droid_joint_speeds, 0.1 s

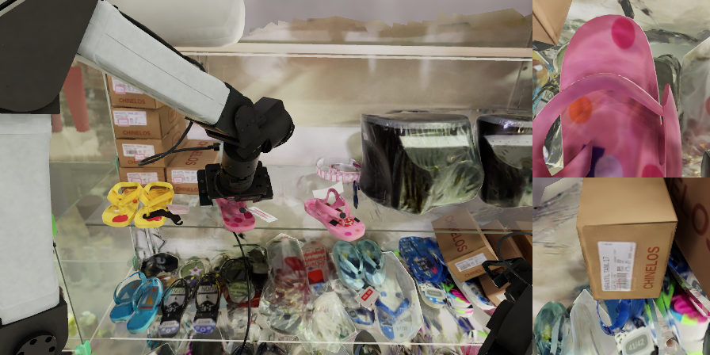R joints -57 140 29 79 -58 24, 300 -468 -121, 96 9 -28, -16 -65 -75, 82. L joints -42 100 68 -34 -32 -50, 350 73 26, 61 16 -78, 25 -97 0, 84. Camera -245 8 336, 92 0 -40, 1 -100 2

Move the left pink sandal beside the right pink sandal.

[0.00, 0.00, 0.00, 0.00, 0.00, 0.00, 0.17, -0.01, 0.02, 0.05, -0.06, 0.01, -0.01, 0.24]
